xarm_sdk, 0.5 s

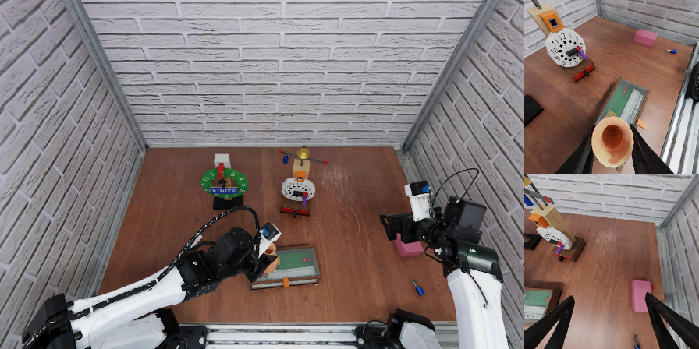R 270 -322 238, 76 16 -63, 20 -98 0, 94. L 194 37 168, 47 -64 -61, -81 -59 0, 41. Camera -108 50 896, 62 0 -79, 0 -100 0
right.set_servo_cartesian([269.7, -322.2, 238.5, -179.6, -51.1, 11.2])
right.set_gripper_position(850)
left.set_servo_cartesian([194.0, 36.9, 168.2, 179.8, -52.1, -53.5])
left.set_gripper_position(374)

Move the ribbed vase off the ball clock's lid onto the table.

right.set_servo_cartesian([269.7, -322.1, 238.5, -179.5, -51.1, 11.2])
left.set_servo_cartesian([217.0, 97.3, 196.8, 179.7, -53.9, -41.7])
left.set_gripper_position(320)
